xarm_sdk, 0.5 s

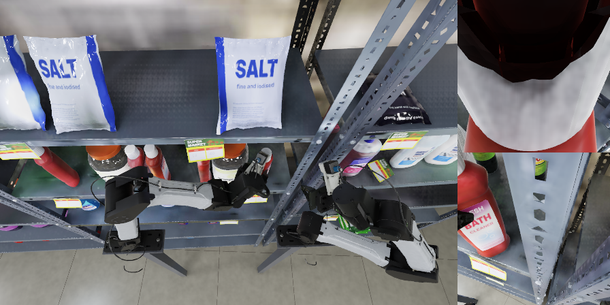R 108 -300 607, 77 30 -56, 35 -93 -2, 80. L 199 -146 542, 74 -54 -40, -59 -80 -1, 44. Camera -189 -9 1302, 52 -3 -86, -4 -100 2
right.set_servo_cartesian([108.2, -300.2, 607.3, -178.1, -55.6, 19.2])
right.set_gripper_position(740)
left.set_servo_cartesian([199.0, -146.0, 541.8, -178.5, -66.1, -37.8])
left.set_gripper_position(402)

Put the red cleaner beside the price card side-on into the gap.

right.set_servo_cartesian([108.1, -300.5, 607.1, -178.2, -55.6, 19.4])
right.set_gripper_position(736)
left.set_servo_cartesian([185.4, -120.7, 584.1, -184.0, -69.2, -29.2])
left.set_gripper_position(0)
